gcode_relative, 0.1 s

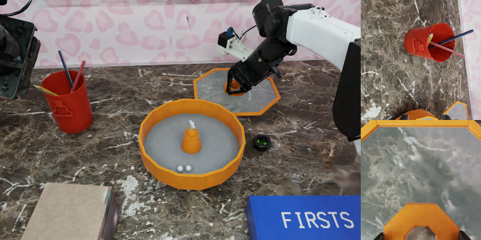R 570 -167 49, 31 34 -89, 68 -73 -5, 58. L 342 233 265, 62 10 -78, 78 -24 58, 27. Camera -56 19 543, 71 -4 -70, -6 -100 0

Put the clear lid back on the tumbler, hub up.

T1 G91 G1 X-6.9 Y-4.5 Z16.6 A0.1 B-0.4 C0.5 S46.7
T2 G91 G1 X0.0 Y0.0 Z0.0 A0.0 B0.0 C0.0 S28.3
